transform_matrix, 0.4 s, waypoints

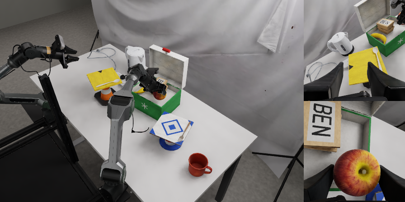R 470 -66 176, 54 -14 -83, 24 -92 31, 72. L 193 277 364, 89 -11 -44, -29 -88 -37, 41. Camera -230 -798 1037, 49 55 -68, 75 -67 0
right matrix: 0.805 0.236 0.545 0.470 0.366 -0.920 -0.141 -0.066 0.468 0.313 -0.827 0.176; gripper: 0.072
left matrix: 0.349 -0.294 0.890 0.193 -0.458 -0.882 -0.112 0.277 0.818 -0.369 -0.442 0.364; gripper: 0.041

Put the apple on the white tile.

right matrix: 0.898 0.010 0.439 0.447 0.151 -0.946 -0.286 -0.203 0.413 0.324 -0.852 0.188; gripper: 0.059
left matrix: 0.603 -0.135 0.786 0.333 -0.205 -0.979 -0.011 0.234 0.771 -0.154 -0.618 0.373; gripper: 0.085
